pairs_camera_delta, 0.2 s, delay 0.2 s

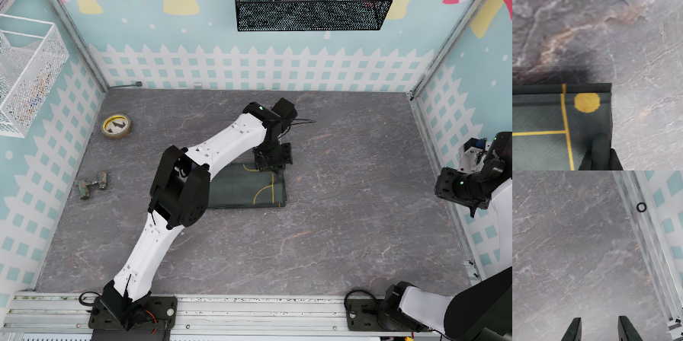R 461 48 701, 12 13 98, 94 31 -16, 32. L 69 2 848, 28 51 81, 96 -15 -24, 11. Camera 781, 1 -50 -87

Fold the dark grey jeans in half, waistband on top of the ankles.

R: position x=+0 y=+0 z=+0 | L: position x=-3 y=+1 z=+12 rotation rx=+1.8 ry=-2.8 rz=+0.2 grip=-11
